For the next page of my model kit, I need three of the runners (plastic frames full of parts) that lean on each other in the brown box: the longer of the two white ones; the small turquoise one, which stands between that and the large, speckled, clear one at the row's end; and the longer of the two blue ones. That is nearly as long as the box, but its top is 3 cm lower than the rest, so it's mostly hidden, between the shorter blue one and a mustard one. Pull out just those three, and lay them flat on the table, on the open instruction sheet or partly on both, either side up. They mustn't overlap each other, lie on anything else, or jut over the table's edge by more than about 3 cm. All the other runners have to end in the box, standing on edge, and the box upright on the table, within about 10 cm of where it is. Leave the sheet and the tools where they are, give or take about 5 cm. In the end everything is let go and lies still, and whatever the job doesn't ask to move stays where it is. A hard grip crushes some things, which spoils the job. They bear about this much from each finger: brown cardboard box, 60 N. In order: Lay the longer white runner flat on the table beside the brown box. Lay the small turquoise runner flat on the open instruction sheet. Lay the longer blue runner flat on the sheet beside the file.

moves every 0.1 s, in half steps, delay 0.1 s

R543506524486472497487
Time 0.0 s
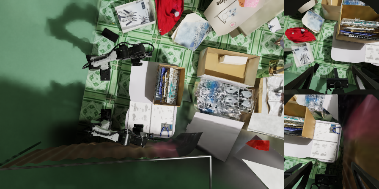C593 R522920177548588501503499400094 L518919309548588501501501400094

R586512550474446497487
R620518580464424494480
R637514593459414488486
R629508601457414480481
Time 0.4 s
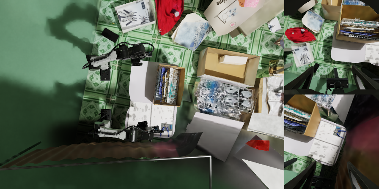C593 R533925186544590505529491405072 L518919309548588501501501400094

R621502608457414474488
R608506618459416474482
R602512627459418474488
R589518635461420474483
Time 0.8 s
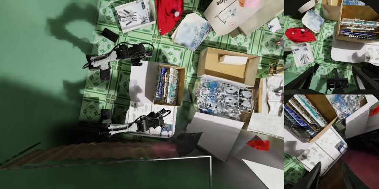C593 R550931205546588509566473430048 L518919309548588501501501400094

R579520640461422474489
R567522634465430474484
R560524627469436474489
R549530601475452481493
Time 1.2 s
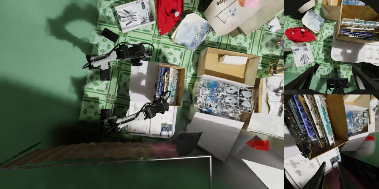C593 R559938228548587513584458466027 L518919309548588501501501400094

R544534578481462485500
R542536548486478491500
R537540528490488495500
R533536520494494498500
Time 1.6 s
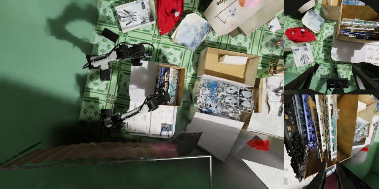C593 R564947239547587513588454486023 L518919309548588501501501400094

R527536517496494500500
R521526517
R517520515
R513508513
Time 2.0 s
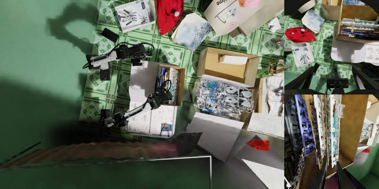C593 R566953240546588512589455488023 L518919309548588501501501400094

R511506511
R508508508
R506510508
R506510508
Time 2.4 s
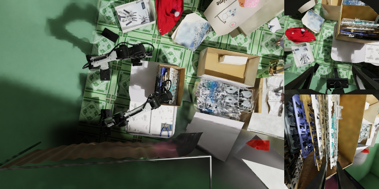C593 R567952240547587512588454488023 L518919309548588501501501400094

R506510508
R504510506
R502506506
R502500506
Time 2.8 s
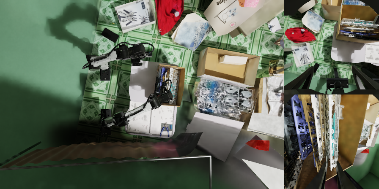C593 R568954240547588512588454489023 L518919309548588501501501400094

R500496504
R500496504
hold
hold
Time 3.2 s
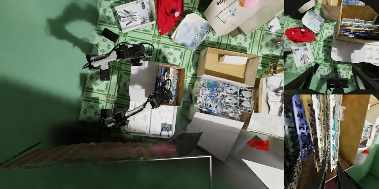C593 R568954241547588512588454490023 L518919309548588501501501400094

R502496500
hold
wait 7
R502506500498502502490
R504510500498502502490
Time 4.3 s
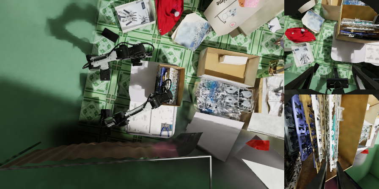C593 R568954241547587512588454490020 L518919309548588501501501400094

R502518500498500504495
R498522500
R498516500
R496512500
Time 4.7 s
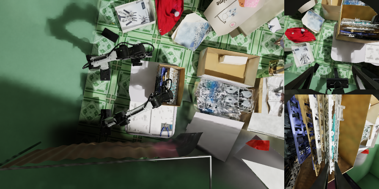C593 R569955241547588512588454490013 L518919309548588501501501400094

R496510500
R496510500
R496510500
R496510500
R496510500
R496510498
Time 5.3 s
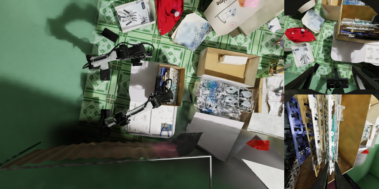C593 R569955242547588512588454490013 L518919309548588501501501400094

R494510498
R494508498
R496504500
hold
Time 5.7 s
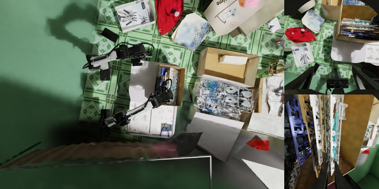C593 R569957241546588511589455490013 L518919309548588501501501400094

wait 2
R500502500
R502504500
R504508502
R506512502498500502500
R508516502
R508518504
R510512505
R500500500
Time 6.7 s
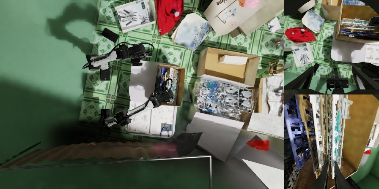C593 R569959241545589511589456491013 L518919309548588501501501400094

hold
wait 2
R500500500500500500487
R500500500500500500487
R496502498
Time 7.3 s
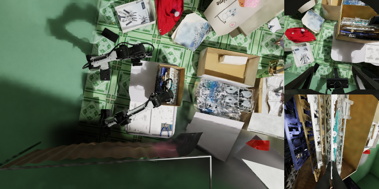C593 R569959241546588510589455491003 L518919309548588501501501400094

R496502498
R496502498
R486478499
R474454503
R456418504
R442378507
R425346508
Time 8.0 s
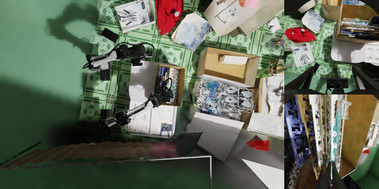C593 R568956242545589509589455491003 L518919309548588501501501400094

R416332506
R416340498
R420354494504504496498
R434386491503504488498
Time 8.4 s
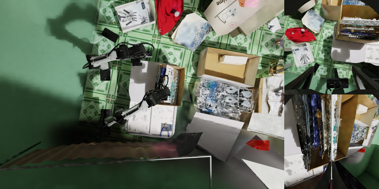C593 R559935245546588510589454494003 L518919309548588501501501400094

R448414491501504482498
R460424490501506472498
R469410488504506458498
R477408487508506456498
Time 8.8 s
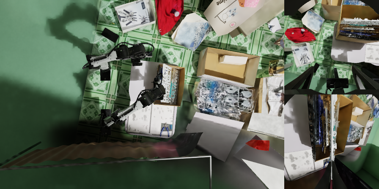C593 R552928245550586508586450496003 L518919309548588501501501400094

R491408490510504458498
R508420494512506465498
R516434495509506472498
R512446495509504478498
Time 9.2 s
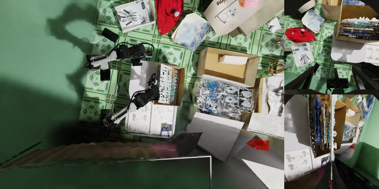C593 R549922245559580508580441496003 L518919309548588501501501400094

R506448494509504482498
R504450496509504482498
R504448494509504482498
R502450494509502484498
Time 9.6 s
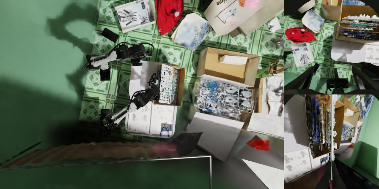C593 R550922245561579507579439495003 L518919309548588501501501400094

R500458496507502488498
R500472498504502492498
R504488500
R504494502
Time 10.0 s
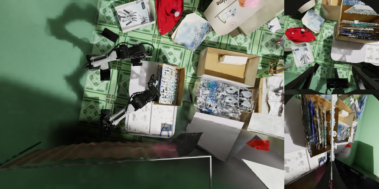C593 R550916244566575509575435493003 L518919309548588501501501400094

R502494504
R502496504
hold
R502506502
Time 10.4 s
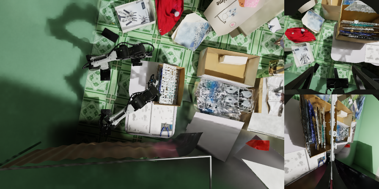C593 R550915244567574509574434492003 L518919309548588501501501400094

R502508500
R502508502
R502508500
R502508500
R502508500
R500508502
R500508500
R502508500
R500508500
R500508502
R482514499498500492498
R462522498497498482498
R436528493496498470498
R426498490500498454498
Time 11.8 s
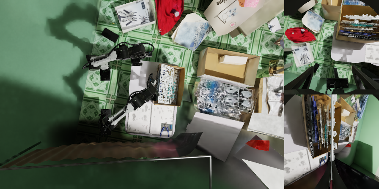C593 R546923244566575507575434496003 L518919309548588501501501400094

R427478486507500440498
R429478484507502432498
R417490486507506436498
R406496489505508440498
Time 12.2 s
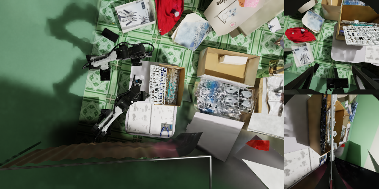C593 R529929243580560509560420501003 L518919309548588501501501400094

R396492495507512450498
R388494494506514462498
R398504497507516472498
R410518489503518478498
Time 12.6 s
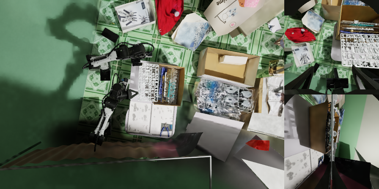C593 R510930248590541513541409501003 L518919309548588501501501400094

R444554489499520486498
R466586500492518492498
R489620513490514495498
R497634524490510497498
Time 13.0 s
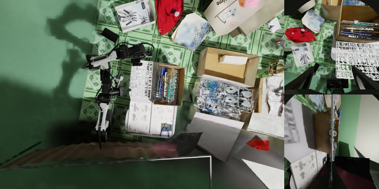C593 R499938253592537512537407496003 L518919309548588501501501400094

R509632528496508496498
R514622537502506492498
R522606531507504488498
R531596526507504486498
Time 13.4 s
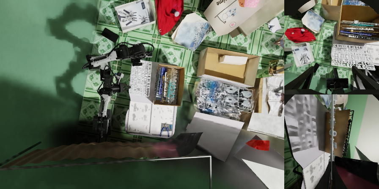C593 R499962258592539508539408501003 L518919309548588501501501400094

R533578516505504486498
R534566510503504486498
R528550505501504488498
R522540499499502488498
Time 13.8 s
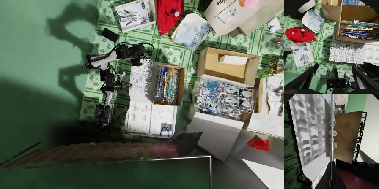C593 R502977263593536509537407498003 L518919309548588501501501400094

R516526493497504490498
R513518487494504492498
R511510483492504494498
R511506479490504493498
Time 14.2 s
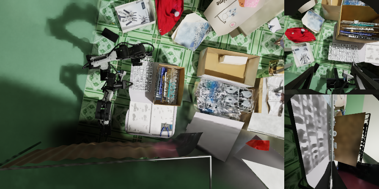C593 R504981265593534511535406494003 L518919309548588501501501400094

R509508476488504493498
R507510474486504495498
R507510472486504495498
R507512472484504495498
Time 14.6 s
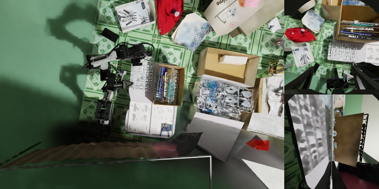C593 R504980265594533512534406493003 L518919309548588501501501400094

R507510476486504495498
R505504484490504495498
R502500492
R500498496
